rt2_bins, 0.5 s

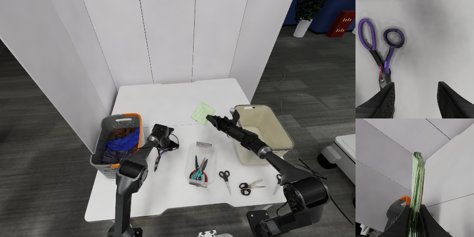R 453 -116 346, 79 60 -15, 23 -50 -84, 6. L 435 122 117, 16 -6 -99, -35 -94 0, 46. Camera -94 70 936, 69 -3 -73, -7 -100 -3

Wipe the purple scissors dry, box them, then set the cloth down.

0 128 128 128 128 128 128 255 139 161 96 137 144 130 124
